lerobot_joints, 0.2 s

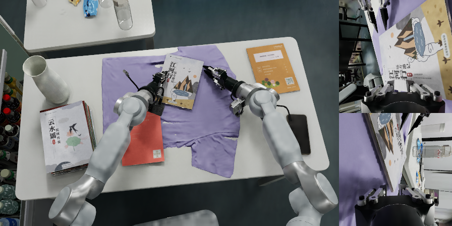R joints -25 54 -5 54 -51 27 -5, 739 -270 26, 79 48 -38, 32 20 93, 26. L joints 12 -81 26 -56 49 -2 30, 744 -104 31, 65 -51 -57, -45 35 -82, 25. Camera 185 -4 1133, 33 -7 -94, -20 -98 0
{"right_j1.pos": -25.0, "right_j2.pos": 54.1, "right_j3.pos": -5.1, "right_j4.pos": 53.7, "right_j5.pos": -50.8, "right_j6.pos": 27.3, "right_j7.pos": -4.7, "right_grip.pos": 29, "left_j1.pos": 11.7, "left_j2.pos": -81.0, "left_j3.pos": 25.7, "left_j4.pos": -55.5, "left_j5.pos": 49.1, "left_j6.pos": -1.6, "left_j7.pos": 29.6, "left_grip.pos": 28}

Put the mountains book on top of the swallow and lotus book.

{"right_j1.pos": -23.3, "right_j2.pos": 56.0, "right_j3.pos": -5.9, "right_j4.pos": 51.1, "right_j5.pos": -51.7, "right_j6.pos": 27.6, "right_j7.pos": -4.5, "right_grip.pos": 30, "left_j1.pos": 11.7, "left_j2.pos": -81.0, "left_j3.pos": 25.7, "left_j4.pos": -55.5, "left_j5.pos": 49.1, "left_j6.pos": -1.6, "left_j7.pos": 29.6, "left_grip.pos": 29}
